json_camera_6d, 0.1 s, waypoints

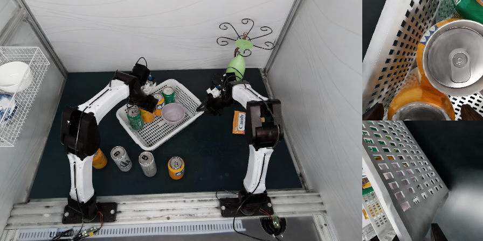R 91 -45 982, -74 31 60, 67 50 56, 21. L -162 -68 972, 12 28 95, 90 37 -23, 82. Camera 892, 0 -54 -84
{"right": {"position": [0.091, -0.045, 0.982], "rotation": [0.127, -0.811, 0.571, 0.666, 0.496, 0.557], "gripper": 0.021}, "left": {"position": [-0.162, -0.068, 0.972], "rotation": [0.413, -0.887, 0.206, 0.902, 0.367, -0.226], "gripper": 0.082}}

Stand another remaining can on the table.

{"right": {"position": [0.078, -0.055, 0.982], "rotation": [0.133, -0.816, 0.562, 0.621, 0.510, 0.594], "gripper": 0.000}, "left": {"position": [-0.164, -0.060, 0.979], "rotation": [0.407, -0.887, 0.218, 0.905, 0.361, -0.223], "gripper": 0.083}}
